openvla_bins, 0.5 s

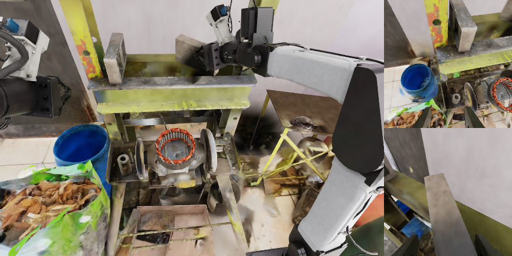R 40 -228 631, -61 -31 73, 77 -45 46, 64. L -268 -72 421, 4 -23 97, 99 10 -1, 38. Camera 1374, 7 -66 -75

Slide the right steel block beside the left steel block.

126 129 126 128 126 127 62 128 128 128 128 128 128 105
